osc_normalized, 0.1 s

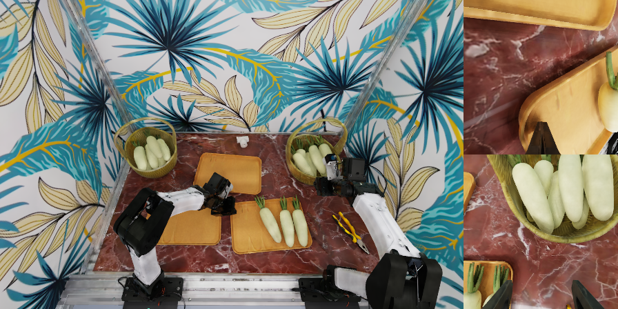R 339 -325 149, 59 6 -80, 11 -99 1, 61. L 278 23 18, 7 -58 -81, -14 -81 57, 0. Camera -100 37 889, 62 0 -79, 0 -100 1

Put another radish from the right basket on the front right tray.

[0.108, -0.116, 0.017, 0.008, -0.001, -0.013, -0.32, 0.000, 0.000, 0.000, 0.001, 0.000, 0.007, 1.00]
